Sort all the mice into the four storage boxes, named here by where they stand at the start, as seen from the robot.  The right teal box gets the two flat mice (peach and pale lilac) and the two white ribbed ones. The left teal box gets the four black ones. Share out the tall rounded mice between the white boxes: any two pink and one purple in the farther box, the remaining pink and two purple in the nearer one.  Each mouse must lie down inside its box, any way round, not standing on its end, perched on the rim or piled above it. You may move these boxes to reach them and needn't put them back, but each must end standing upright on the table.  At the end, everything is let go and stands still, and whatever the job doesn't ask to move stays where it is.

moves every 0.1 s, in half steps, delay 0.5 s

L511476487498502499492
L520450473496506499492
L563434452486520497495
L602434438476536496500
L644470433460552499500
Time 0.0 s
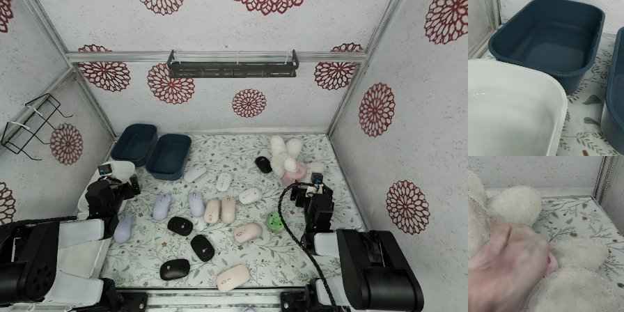C550 R569670359519524595598495482091 L389673366481535592597495522091

L658504430447560501500
L666534424437564506500
L665542420435564511500
L662532417441564518500
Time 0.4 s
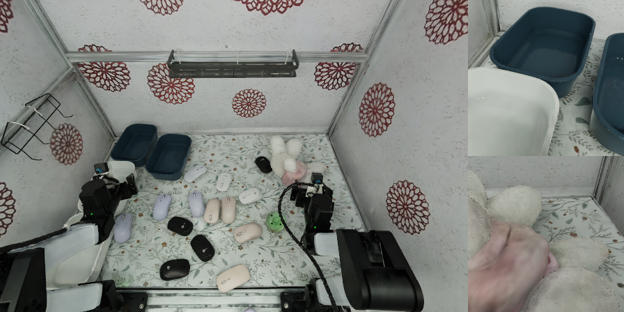C550 R569670359519524595598495482091 L396662361487535593599495516084

L659526420444564521500
L653524420449564525500
L650520421450562527500
L648516420455562531500
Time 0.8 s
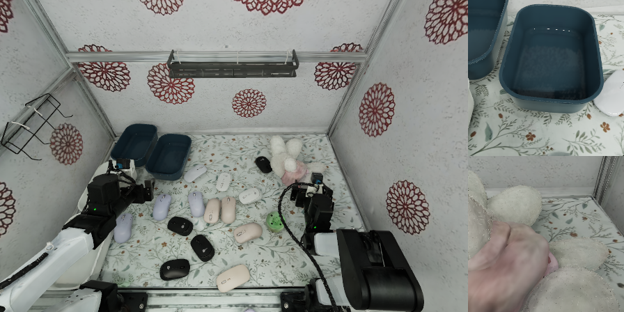C550 R569670359519524595598495482091 L423660352516555582599495484084

L648510420458564534500
L645510419463564538500
L640510419465564541500
L634516419469562542500
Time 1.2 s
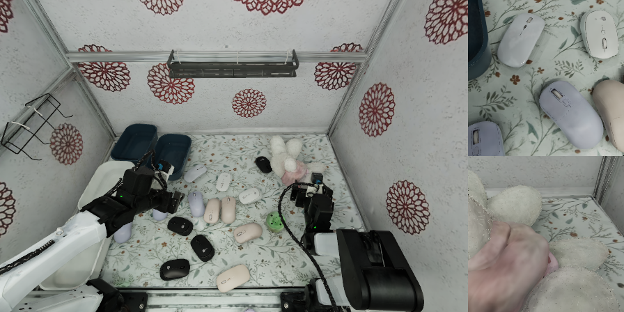C550 R569670359519524595598495482091 L451662342534575556587496451084

L627522421472562545500
L599542428477554543500
L575556437480546540500
L531566454483530530500
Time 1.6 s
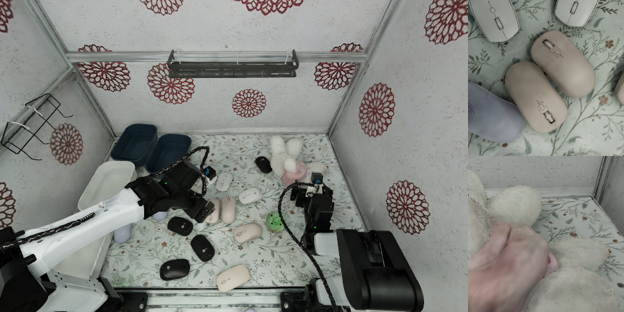C550 R569670359519524595598495482091 L479662333536589529566498425084

L508564471488518521500
L493540485493510514500
L491522490495506509500
L493516491495504507500
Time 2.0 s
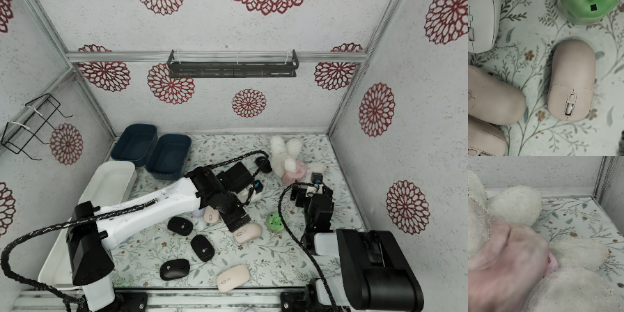C550 R569670359519524595598495482091 L503666323526596511542500409084

L493516491495504507500
L493516491495504507500
L493516491495504507500
L493516491495504507500
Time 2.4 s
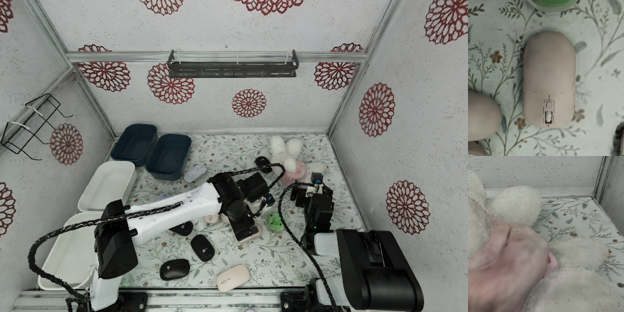C550 R569670359519524595598495482091 L505672321520598507536499407084

L493516491495504507500
L492514493495504507500
L494510494496502505500
L496506494
L498500495
L497500497
L497500497
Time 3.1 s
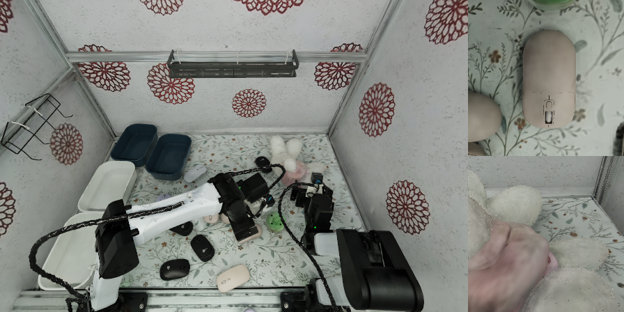C550 R569670359519524595598495482091 L505674321518598506535499406084

L497500497
L498500495
L498500495
L498500495
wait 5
L513518505
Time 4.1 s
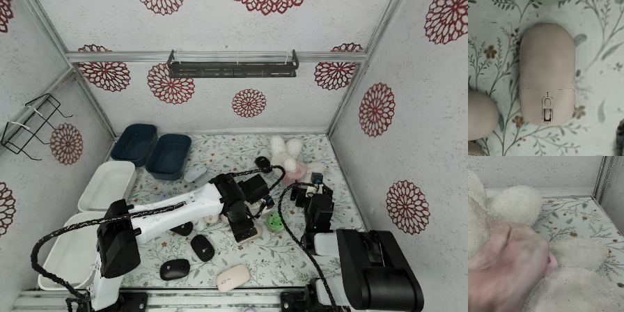C550 R569670359519524595598495482091 L504674320517598505535498406084

L524540510
L533564514
L540578514
L534558512
L528548510
L524540510505498493500
L520544509504498495500
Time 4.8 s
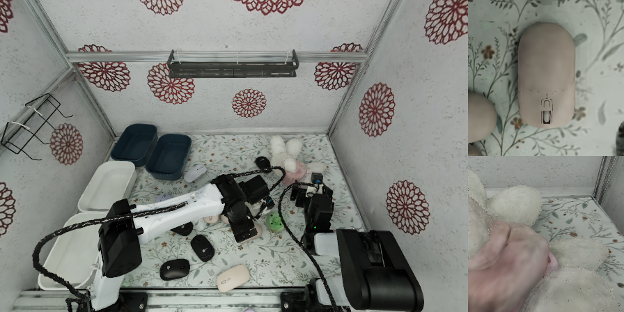C550 R569670359519524595598495482091 L505678321516599504535498406084

L518544508
L518538508
L516532508
L513528505
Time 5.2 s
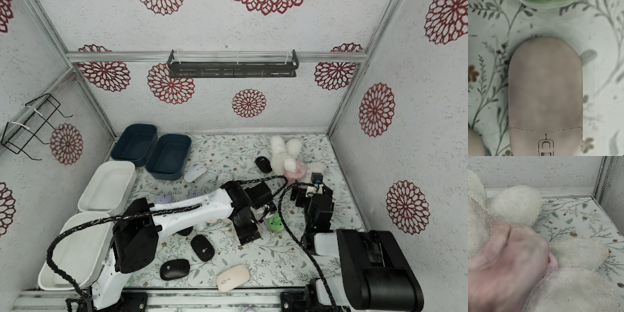C550 R569670359519524595598495482091 L508687322516599504534498406084

L511526504
L511528504
L511528506
L511526506
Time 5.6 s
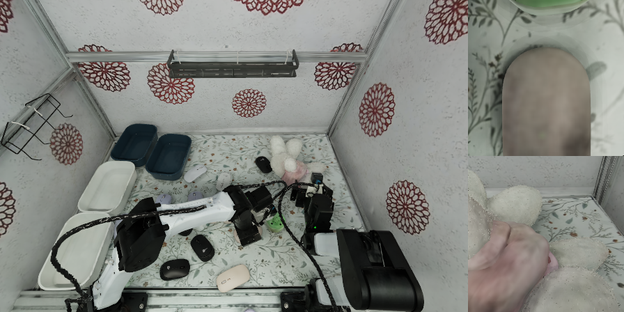C550 R569670359519524595598495482091 L509692322516599504534498406084

L509520505
L507514505
L507510505
L505510504
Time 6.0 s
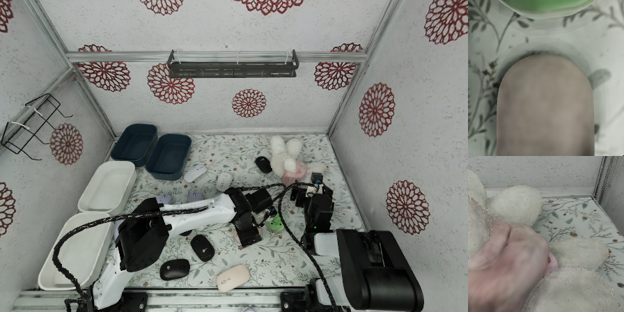C550 R569670359519524595598495482091 L510695322517599504534498406084

L505508504
L505508504
L505508504
L505508504
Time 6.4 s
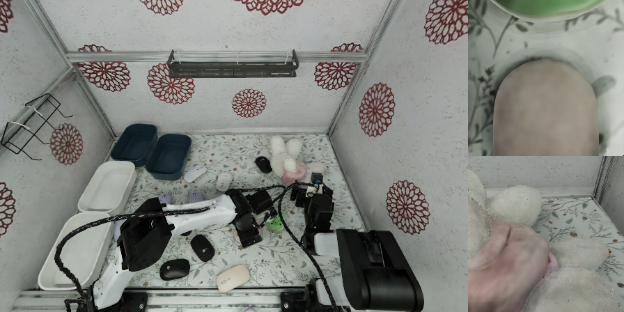C550 R569670359519524595598495482091 L510697322517598504534498406084

L505508504
L505508504
L505508504
L503508503
L501504503
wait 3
L501500503502498501461
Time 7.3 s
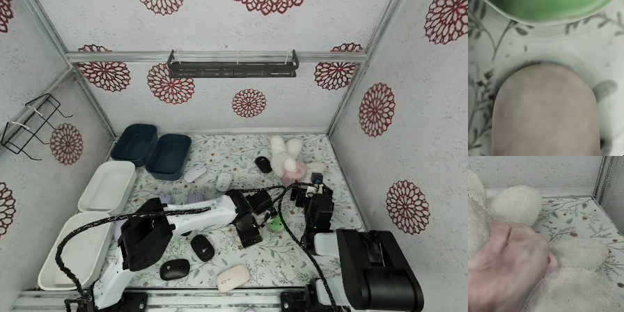C550 R569670359519524595598495482091 L510698322517598504534498406084

L499500502500498500461
L500500500500500500479
L500500500500500500487
L499500502500500500487
L499500502500500500487
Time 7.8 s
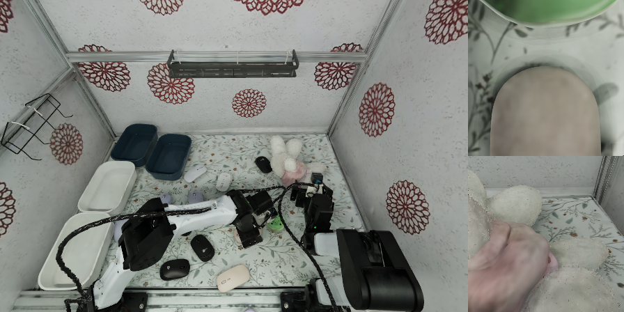C550 R569670359519524595598495482091 L511698322517598504534498406066

L497470501
L496440501
L492388499
L494340500
L471314509506502496490
L443306512506502496490
L390346525506506500490
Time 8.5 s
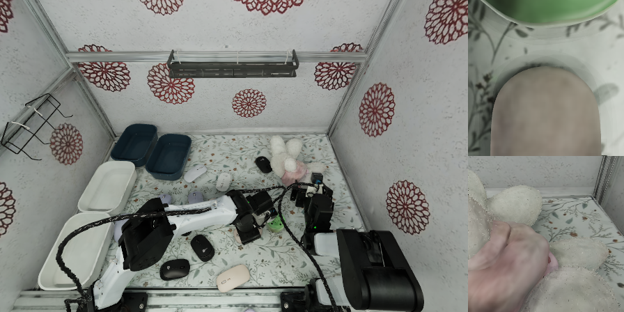C550 R569670359519524595598495482091 L510697322516599503535498406058

L350388548506510502490
L325436560507514505490
L325462564507518505490
L339474561509522503490
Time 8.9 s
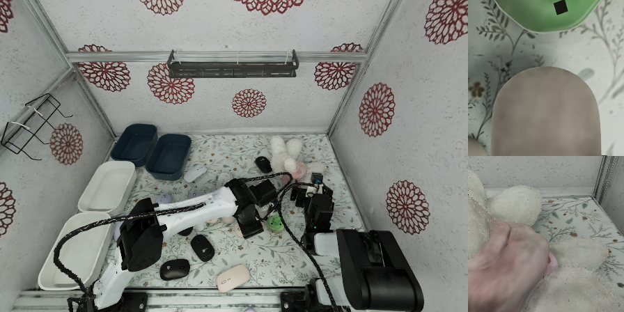C550 R569670359519524595598495482091 L510678323517598505534498406058

L354470561513526498490
L358468563515528494490
L357466565517528495490
L356468567517530495490
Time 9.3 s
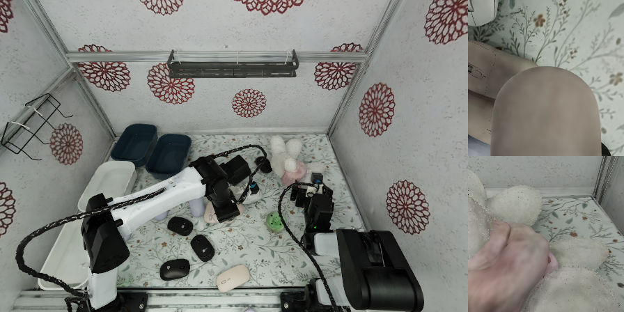C550 R569670359519524595598495482091 L484667332513599505535500406058

L358470563517530495490
L358472561515532494490
L359472559515532494490
L359470559516532497490
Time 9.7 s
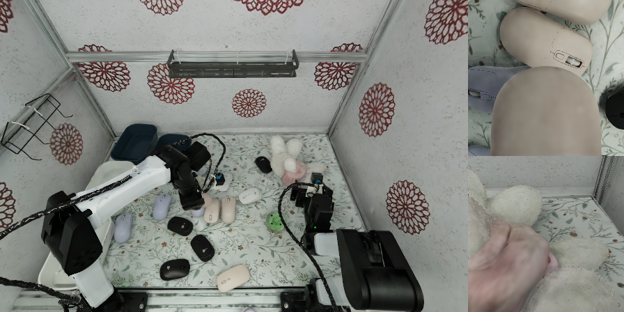C550 R569670359519524595598495482091 L458667342511599507530503405058

L362470562516532497490
L364472569516532497490
L362478569513532498490
L362484562511532498490
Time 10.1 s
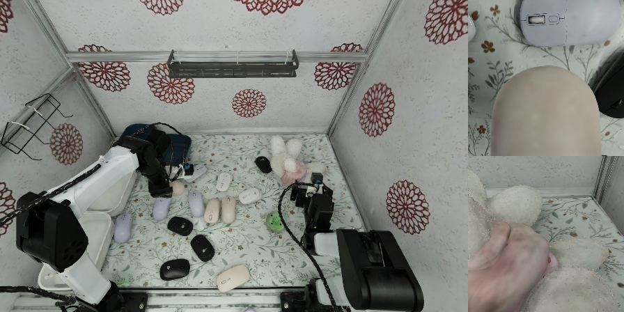C550 R569670359519524595598495482091 L432667353511599509525506403058

L363482560510532497490
L366482557510532497490
L368486556510530497490
L389498544504528495490
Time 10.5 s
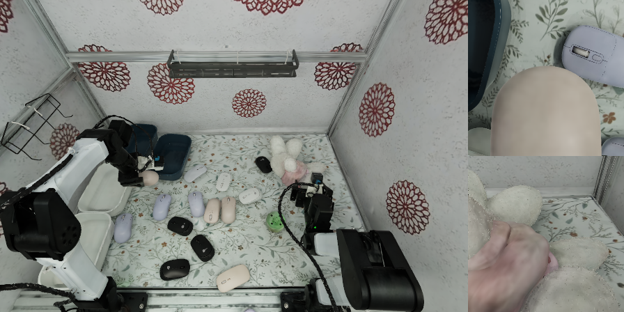C550 R569670359519524595598495482091 L406665365511598515518513403058

L409508536500526494490
L452522522497522490490
L483530507493518489490
L509516493493514489490
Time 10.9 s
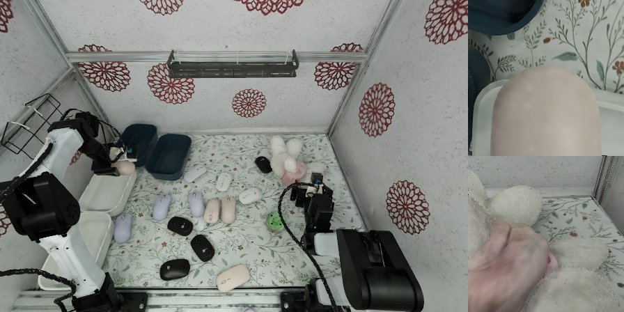C550 R569670359519524595598495482091 L380666377510598519510518402058

L513498494497510490490
L511490493499508491490
L510484495503506492490
L508484496503504492490
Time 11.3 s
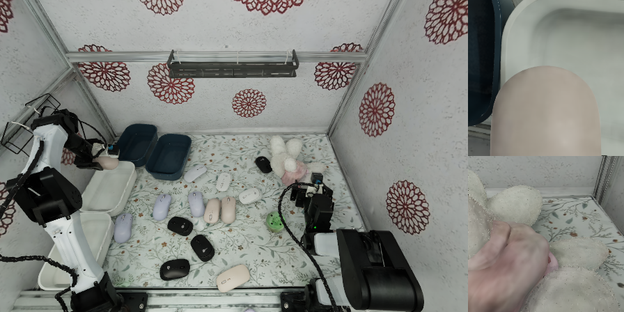C550 R569670359519524595598495482091 L365671384511598518504517402058

L508486494503504492490
L508486494503504492490
L508486494503504492490
L508486494503504492490
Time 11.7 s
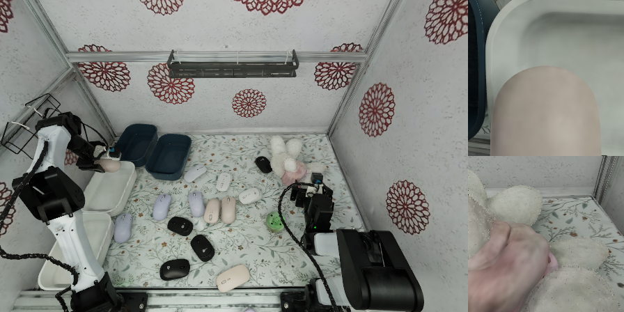C550 R569670359519524595598495482091 L366673384513598515501515401058

L508486494503504492490
L506486494502502494490
L503488492
L500488494
L498488493
L498488493
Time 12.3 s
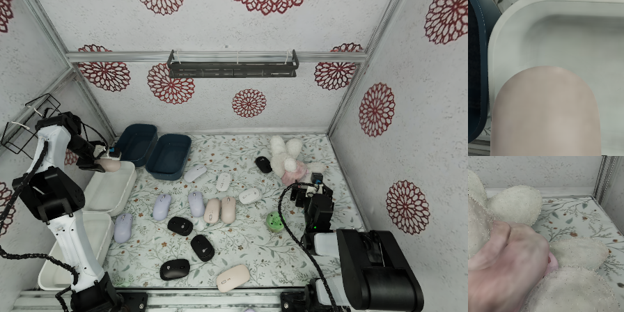C550 R569670359519524595598495482091 L367673384515598516500516401058

L498488493
L498488493
L498488493
L498490493
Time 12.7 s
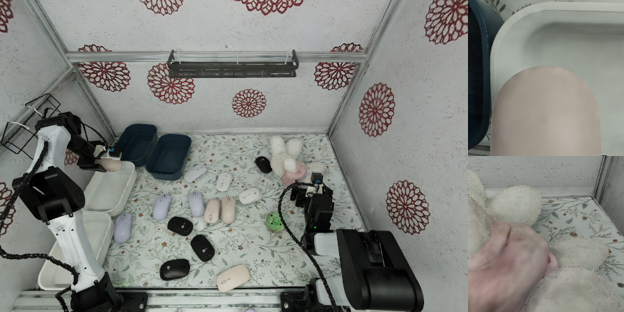C550 R569670359519524595598495482091 L368672384516597516499516401058

L498490495
L498490495
L498490495
L498490495
L498490495
L498490495
L495490496
L494490498
L494492500
L494492500
L495516507498500499490
L495542513494500498490
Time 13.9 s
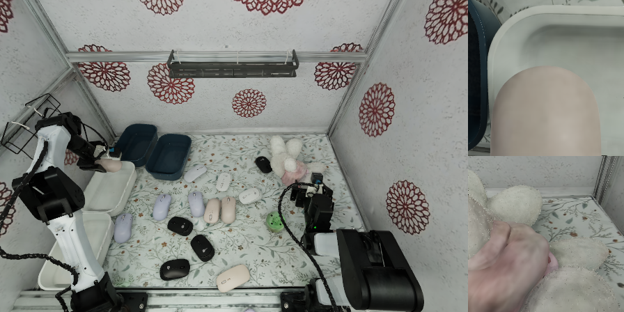C550 R569670359519524595598495482091 L368672383517597515499515401058

L498568518492500497490
L498594523489500496490
L500592519489500496490
L502594518492500497490
L506578519
L508572520500500500490
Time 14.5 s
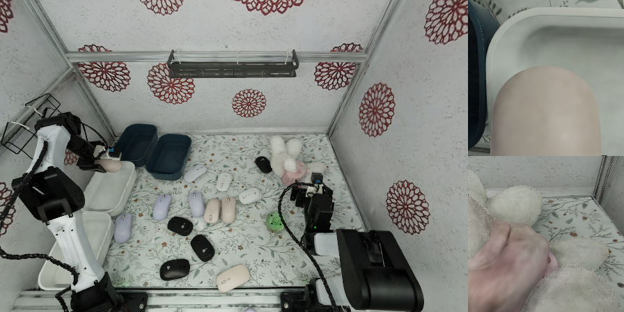C550 R569670359519524595598495482091 L369672383517597515499515401058

L507556523
L506546525
L509542522
L510538520
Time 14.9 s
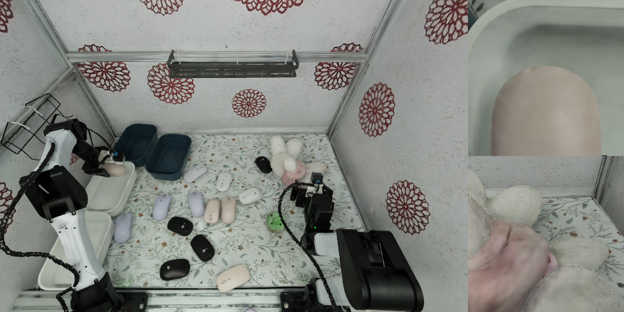C550 R569670359519524595598495482091 L369685383520598508500509400058

L511536518
L511536517
L509534516
L509528518
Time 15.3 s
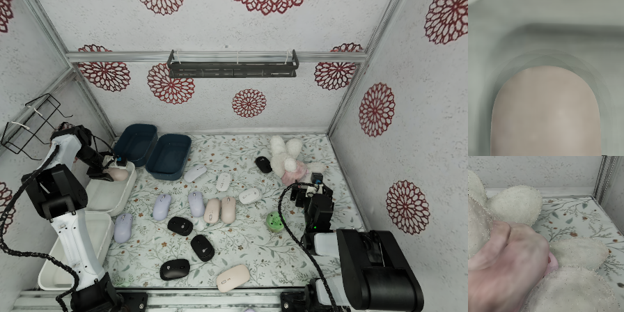C550 R569670359519524595598495482091 L368690383520598509500509400058

L509520518
L509518516
L510518514
L511518512
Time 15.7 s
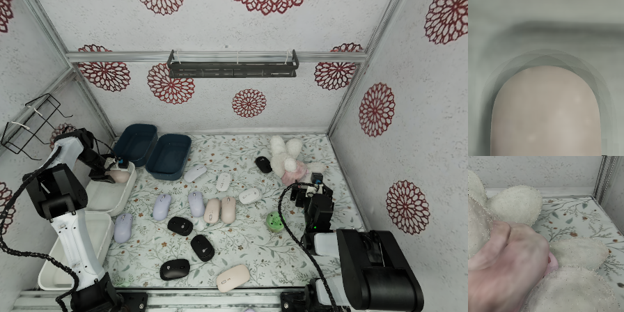C550 R569670359519524595598495482091 L369694383520598509500509400058

L511516512
L511516512
L511516512
L511516512
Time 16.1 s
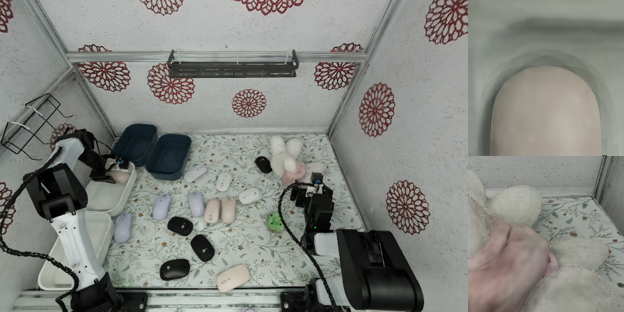C550 R569670359519524595598495482091 L368694384520598510500510401058

L511516512
L511516512
L511516512
L511516510
L510516508
L505516504
L502516501
L501516498
L501516498
L501516498
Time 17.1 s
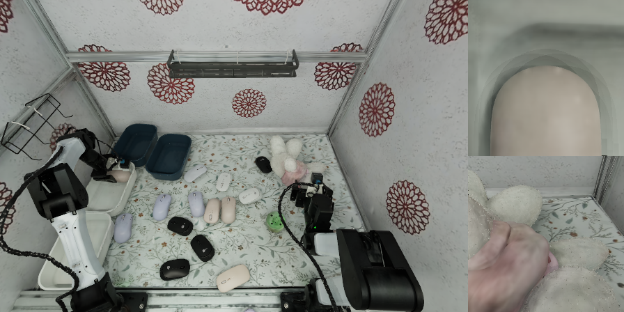C550 R569670359519524595598495482091 L369694385519598511500511401058

L501516498
L501516498
L501516498
L501516498
L501516498
L501516498
L501514498
L498508499
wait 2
L500502500497500501514
L500502500497500501509
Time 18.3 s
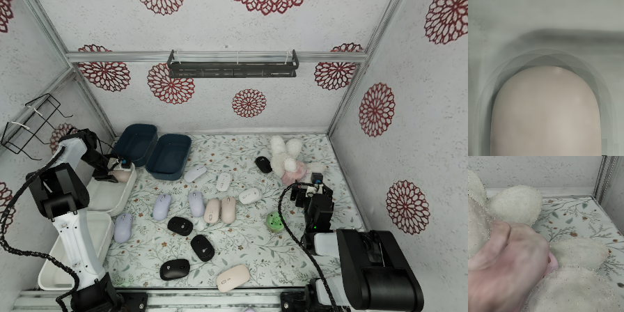C550 R569670359519524595598495482091 L370696385520598510500510401058

L498502499497500501506
hold
L498494499
L498494499
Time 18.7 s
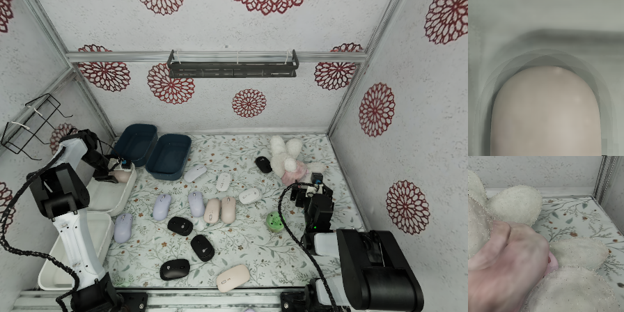C550 R569670359519524595598495482091 L370696385520598510500510401060

L498494499
L494464498
L490434499
L484386490507500505500
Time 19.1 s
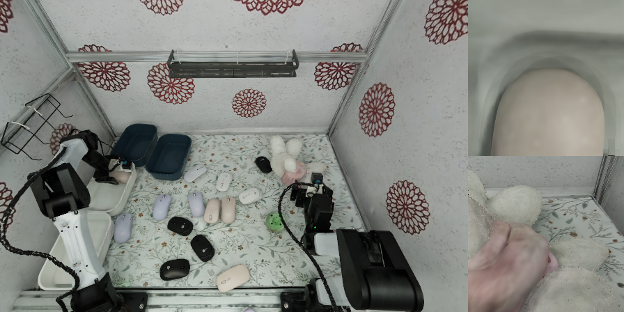C550 R569670359519524595598495482091 L370697385520598510500510400067

L483358475511500504500
L506348445511500504515
L522324429520498505515
L562350405516496501509
L597392392512494496500
L616446390505490491500
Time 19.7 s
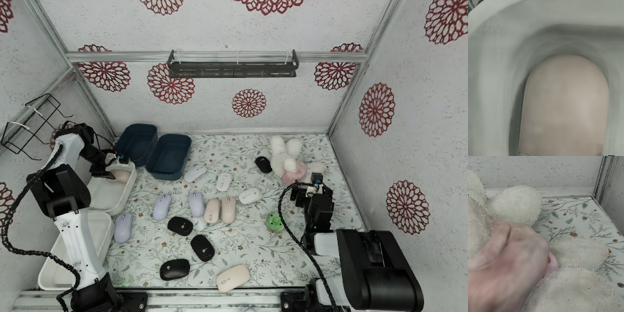C550 R569670359519524595598495482091 L369688387519598511500512401067

L628476400502490488500
L626482406505486487500
L621478407506484487500
L622472405507482486500
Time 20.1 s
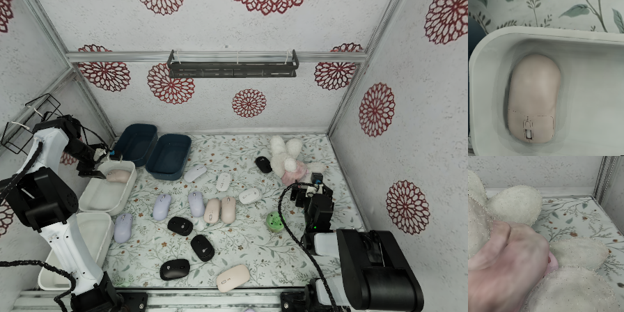C550 R569670359519524595598495482091 L375667372518597516502516401081

L622472405505480485500
L623478403503480484500
L624484399501478484500
L625486397500478481500
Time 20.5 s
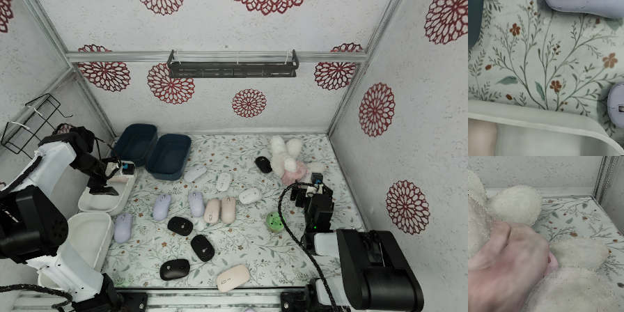C550 R569670359519524595598495482091 L397667352523597511506510401081

L625484397500476481500
L624484399501472479500
L624486399499470478500
L619488400498468480500
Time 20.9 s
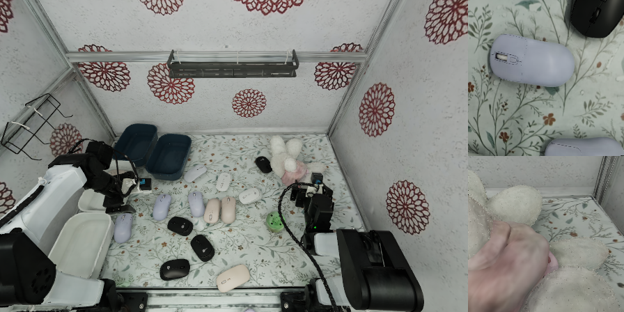C550 R569670359519524595598495482091 L418665335528595511510509401081

L618488405498464480500
L617490412498462480500
L618488416499458478500
L621494426502456477500
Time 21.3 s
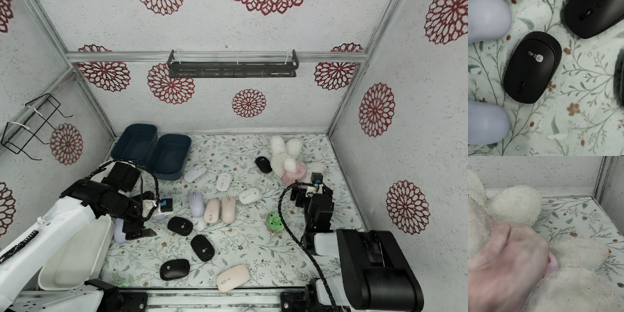C550 R569670359519524595598495482091 L441664315535593510513506401081

L625498431502454477500
L613518455503456478500
L605528473504460476500
L582526503507466475500
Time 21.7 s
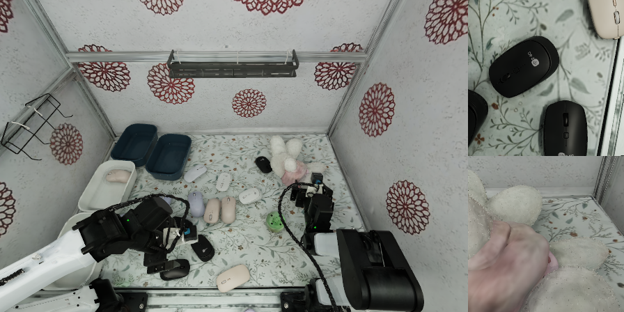C550 R569670359519524595598495482091 L461665294539592507516500401081

L563530520508474477500
L542510525509482480500
L531494521510488482500
L523480519510492484500
